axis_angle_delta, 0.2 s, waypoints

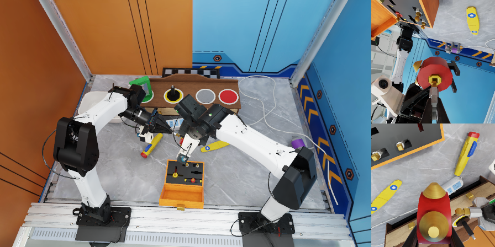R 262 -12 201, 32 26 -91, 28 89 35, 34. L 280 63 201, -28 -89 -36, 94 -19 -27, 6. Camera -134 -26 905, 54 4 -84, 4 -100 -2

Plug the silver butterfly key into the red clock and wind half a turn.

right gripper: 0.0
left position: 0.2 -0.1 0.3; rotation: -0.87 -0.45 0.20 0.9; gripper: 0.0
